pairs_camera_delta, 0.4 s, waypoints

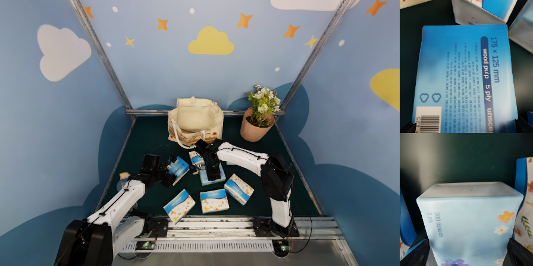R 62 219 761, 0 63 77, -19 -76 62, 94. L -158 227 754, 39 16 90, 76 49 -42, 80. Camera 798, 1 -63 -77

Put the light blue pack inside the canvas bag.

R: position x=-3 y=+11 z=+16 rotation rx=+0.1 ry=-0.4 rz=-0.2 | L: position x=-41 y=-41 z=-29 rotation rx=+4.7 ry=-4.6 rz=-1.1 grip=-11
